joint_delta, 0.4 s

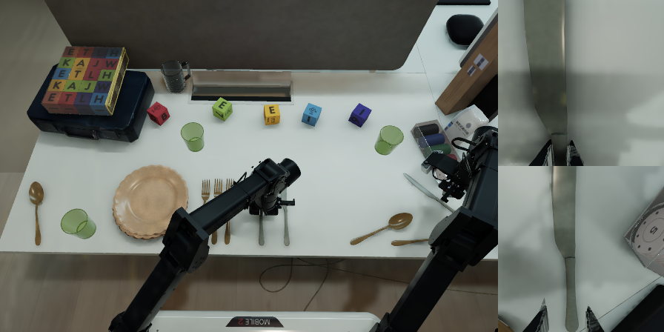R joints -31 137 134 -83 3 -75, 409 -551 71, -2 -8 -100, 71 -70 4, 23. L joints -46 142 127 -78 -5 -45, 348 -14 17, 1 8 -100, 2 -100 -8, 10. Camera -2 4 958, 47 2 -88, 3 -100 -1

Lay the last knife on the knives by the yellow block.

R495513436564498487501 L499492533463498499515
